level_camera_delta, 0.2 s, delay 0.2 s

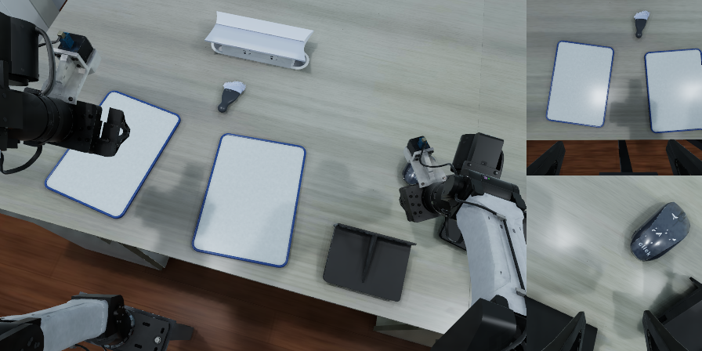R 313 715 259, -1 94 34, 97 -8 24, 54. L -261 500 301, 11 89 45, 97 1 -26, 95. Camera 807, 0 92 40, 100 0 0

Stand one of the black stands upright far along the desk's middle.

R483477470509454494495 L500500500
